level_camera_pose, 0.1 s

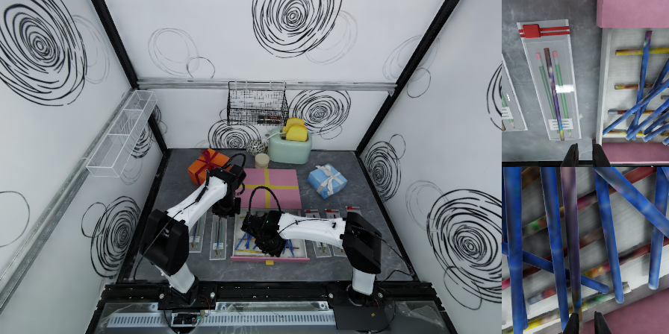R 92 835 273, 5 100 4, 86 -2 -50, 15. L -74 754 376, 0 100 -1, 100 0 -3, 11. Camera 884, 2 77 64, 100 -2 0
R523709318505600504586498450015 L481688344500600499600500497011

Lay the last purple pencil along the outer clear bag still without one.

R522710318504600505586499450016 L481688344500600499600500497010
